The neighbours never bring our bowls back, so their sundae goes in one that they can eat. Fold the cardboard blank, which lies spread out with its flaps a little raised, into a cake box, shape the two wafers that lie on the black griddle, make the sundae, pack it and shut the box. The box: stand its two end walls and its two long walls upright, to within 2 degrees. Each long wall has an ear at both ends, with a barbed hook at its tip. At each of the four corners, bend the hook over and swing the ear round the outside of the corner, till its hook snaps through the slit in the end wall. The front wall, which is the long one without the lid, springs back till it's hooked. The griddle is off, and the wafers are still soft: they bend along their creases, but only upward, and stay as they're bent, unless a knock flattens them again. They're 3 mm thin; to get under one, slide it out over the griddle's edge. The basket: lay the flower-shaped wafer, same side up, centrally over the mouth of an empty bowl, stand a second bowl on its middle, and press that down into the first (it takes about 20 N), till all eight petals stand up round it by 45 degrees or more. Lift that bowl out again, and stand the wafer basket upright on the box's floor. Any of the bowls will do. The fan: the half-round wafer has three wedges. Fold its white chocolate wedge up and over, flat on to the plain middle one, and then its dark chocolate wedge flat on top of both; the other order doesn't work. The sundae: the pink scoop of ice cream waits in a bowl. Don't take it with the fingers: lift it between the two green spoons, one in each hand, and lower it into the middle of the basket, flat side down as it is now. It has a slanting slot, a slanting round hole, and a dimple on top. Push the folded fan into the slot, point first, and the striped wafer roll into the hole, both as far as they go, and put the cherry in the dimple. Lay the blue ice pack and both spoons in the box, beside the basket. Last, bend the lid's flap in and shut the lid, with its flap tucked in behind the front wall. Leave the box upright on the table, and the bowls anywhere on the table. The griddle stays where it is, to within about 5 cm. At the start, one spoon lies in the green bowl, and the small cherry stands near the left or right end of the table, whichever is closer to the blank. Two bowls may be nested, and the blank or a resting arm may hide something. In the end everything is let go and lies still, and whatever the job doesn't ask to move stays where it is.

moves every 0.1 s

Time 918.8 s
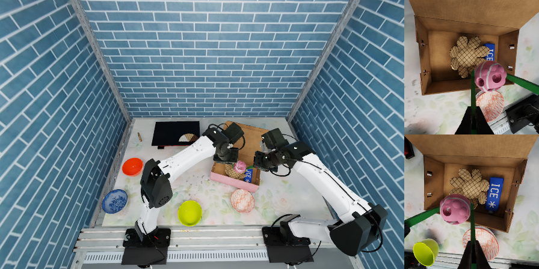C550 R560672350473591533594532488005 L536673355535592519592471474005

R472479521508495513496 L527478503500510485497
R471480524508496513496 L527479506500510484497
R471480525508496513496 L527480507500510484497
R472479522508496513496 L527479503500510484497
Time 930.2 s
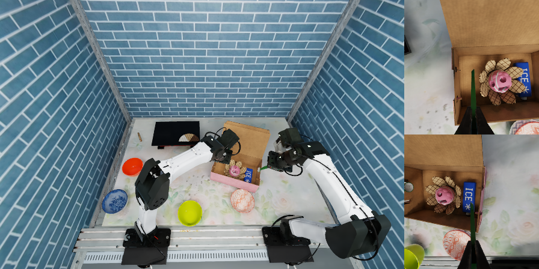C550 R576673349481593531595525482005 L528682367521587544594494467005

R492497499502497507496 L513496513512497498496
R492497500502497507496 L514496514514497499496
R491496501503498507496 L514498514514497499496
R491496501503498507496 L513499513512498499496
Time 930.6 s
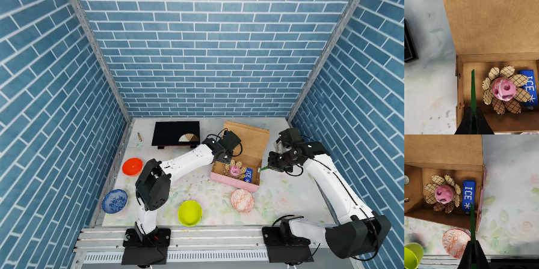C550 R576673349481593531595525483005 L528682370517583553595500469005

R491496501503498507496 L512498511510498498496
R491497501503498507496 L512498509507499497496
R491497502503498507496 L512500506505500497496
R491497502502498507496 L512500504504500497496
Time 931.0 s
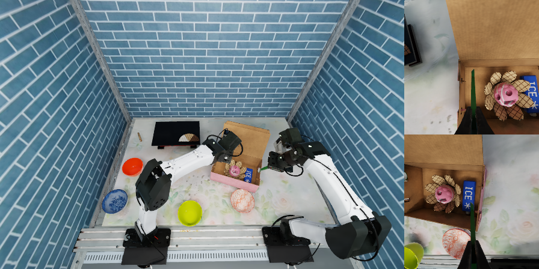C550 R576673349481593531595525483005 L528681372516581556596501471005

R491497502502498507496 L512501504504500497496
R491497502502498506496 L511501504504500497496
R491497502503498506496 L512501503504501497496
R491497502503498506496 L512500503504501497496
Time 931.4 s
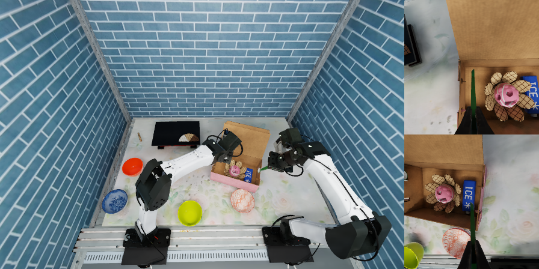C550 R576673349481593531595525483005 L528682372516581556596501471005

R492497502503498506496 L512499503504501497496
R492497502503499506496 L512498503504501497496
R492497502503498506496 L512498503504501497496
R491497502503498507496 L512498503504501497496
R492497502503498506496 L512498503504500497496
R491497502503498506496 L512498503504500497496
R491497502503498507496 L512498503504501497496
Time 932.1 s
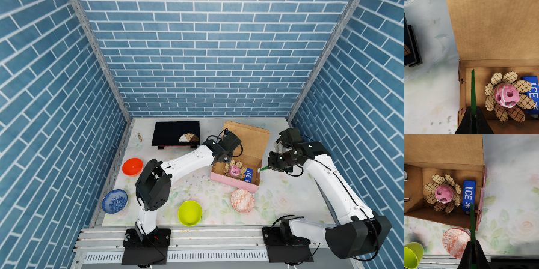C550 R576673349481593531595525484005 L528682372516581557596502471005

R492497502503498507496 L512498503503501497496
R491497502503498506496 L512499503503501497496
R491497502503498506496 L512499503503501497496
R491497502503499506496 L512498503503501497496
R492497502503499506496 L512499503503501497496
R492497502503499506496 L512498503503501497496
R492497502503499507496 L512498503503501497496
R492497502503499507496 L512498503503501497496
R492497502503499506496 L512498503503501497496
R491497502503499506496 L512499503503501497496
R491497502503499506496 L512499502503501497496
R492497502503499506496 L509500502503500498496
R492497503503499507496 L507501502
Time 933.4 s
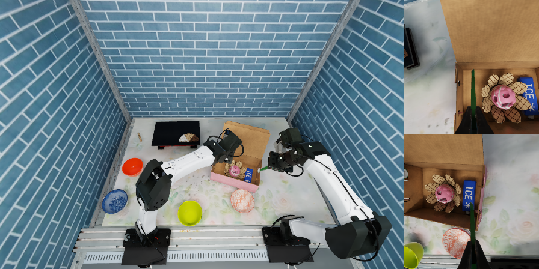C550 R576673349481593531595525484005 L530681372518580558595500470005

R492497502502499507496 L505502502
R492497502503499506496 L505502502
R491497502503499506496 L504502502
R491497502503499506496 L506508502
R492497502503499506496 L508514501
R492497503503499507496 L508515501
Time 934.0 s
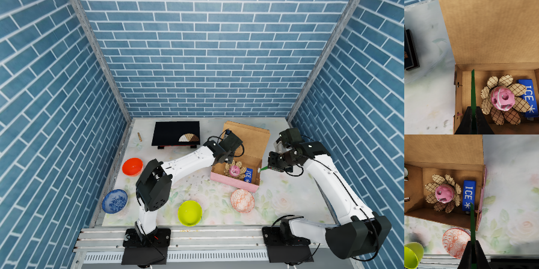C550 R576673349481593531595525484005 L531681372518579559595500470005

R492497503503499507496 L507519500
R492497502503499506496 L506520502
R491497502503499506496 L505519502
R491497502503499506496 L505519502
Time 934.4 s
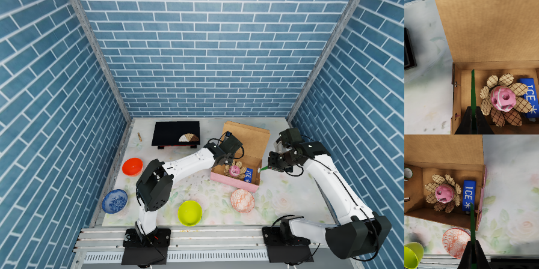C550 R576673349481593531595525484005 L531684372519578559595500469005

R492497502503499506496 L505519502
R492497503503499507496 L504521502
R492497503503499507496 L504520502
R492497502503499506496 L504518502
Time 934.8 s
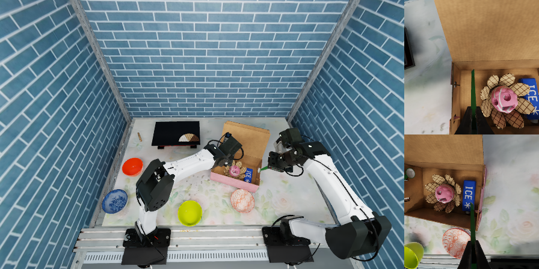C550 R576673349481593531595525484005 L531685372519578559595500470005

R491497502503499506496 L505515502
R491497502503499506496 L502514502
R492497502503499506496 L500513502
R492497503503499507496 L500513502
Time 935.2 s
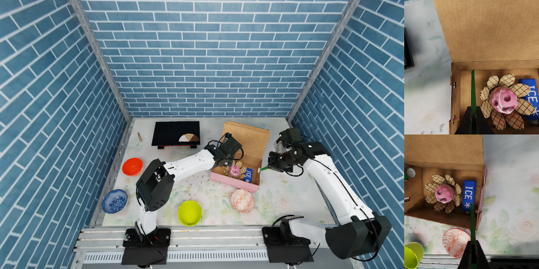C550 R576673349481593531595525484005 L531686372519578559595500470005

R492497503503499507496 L501512502
R492497502503499506496 L502511502
R491497502503499506496 L502511502
R491497502503499506496 L502511501
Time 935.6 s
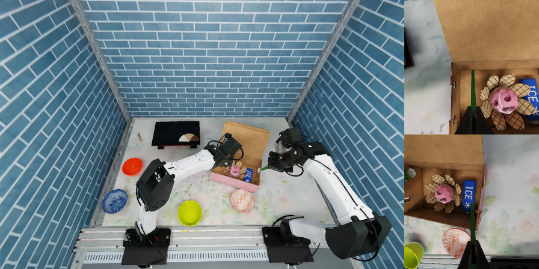C550 R576673349481593531595525484005 L531686372519578560595500470005

R492497502502499507496 L502511501
R492497503503499507496 L501510501
R492497502503499506496 L500507501
R491497502503499506496 L500506501
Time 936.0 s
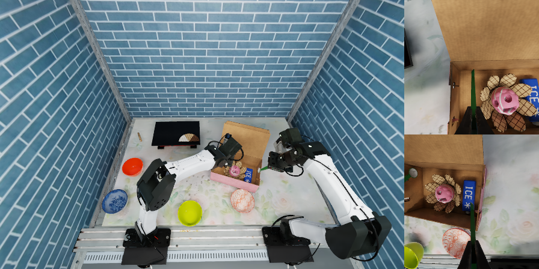C550 R576673348481593531595525484005 L531687372519578559595500470005

R491497502503499506496 L500506501
R492497503503499506496 L500506501
R492497503503499507496 L500505501
R492497503503499507496 L501505500
R492497502503499506496 L501505500
R491497502503499506496 L500505500
R491497502503499506496 L500505501
R492497502503499506496 L500504501
R492497503503499507496 L500504501
R492497503503499507496 L500504500
R492497502503499506496 L500504501
R491497502503499506496 L500504500
R491497502503499506496 L500504501
R492497502503499506496 L500504500
R492497503503499507496 L500504501
R492497503503499507496 L500504500
R491499501502499507509 L498514502499499501509
R489501500502499508500 L496523503498498501500
R489501500502499508500 L496529503
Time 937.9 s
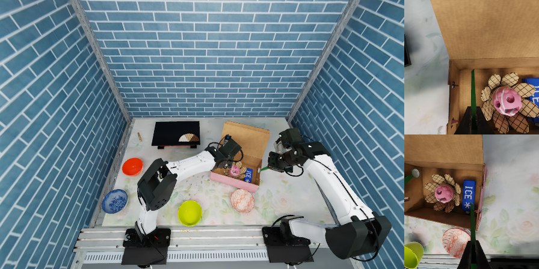C550 R576674348481593530595525483005 L531691372518579559595501470006

R489500501502499508500 L498528503
R491496504503499507500 L500524504
R492493505504499506500 L501520505
R492493505504499506500 L501516505501498498500
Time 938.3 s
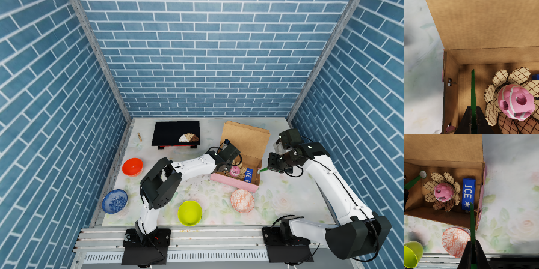C550 R576674348480593530595525483006 L531698372517580558595502470006

R492493505504499506500 L501514504
R492493505504499506500 L500512504
R491493505504499506500 L500511504
R491493505504499506500 L499509502493498500500
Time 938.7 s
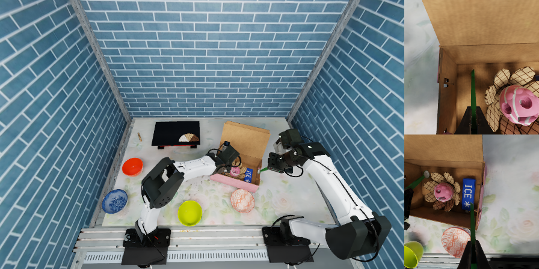C550 R576674348480593530595525483006 L531702372518579558595501470006

R491493505504499506500 L499507500485498502500
R492493505504499507500 L498507496479499504500
R492493505504499507500 L495511490475499505500
R492493505504499506500 L491517482472500507500
